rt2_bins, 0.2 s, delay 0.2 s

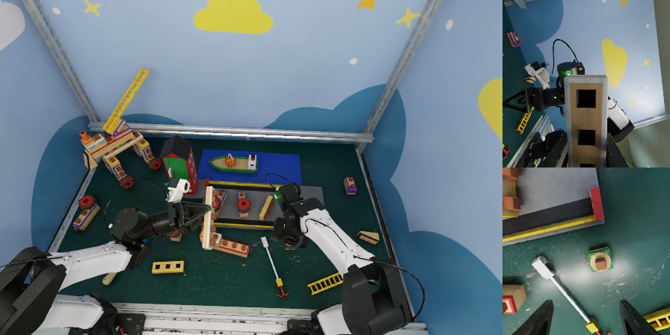R 250 -209 84, 15 2 -99, -21 -98 -5, 62. L 238 26 273, 23 -95 23, -24 17 96, 31. Camera -115 -76 901, 62 -1 -78, 3 -100 3

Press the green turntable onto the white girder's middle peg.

0 128 126 123 126 127 132 84 128 128 128 128 128 128 255
